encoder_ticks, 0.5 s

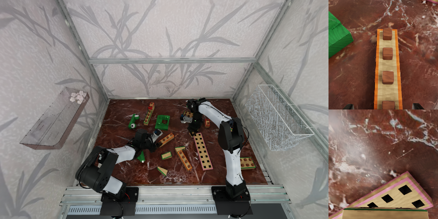R joints 22 126 109 -82 -4 -33, 356 -148 83, -17 1 -99, 81 -57 -14, 63. L joints -24 87 28 19 23 18, 298 97 59, 48 -65 -59, -80 -60 0, 52. Camera -116 56 886, 64 0 -77, -1 -100 -1
2301,3482,3286,1118,2005,1669,63,1770,3033,2362,2264,2308,2252,52

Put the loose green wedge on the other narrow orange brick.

2274,3571,3392,1056,1777,1214,21,1767,3035,2350,2287,2315,2255,53
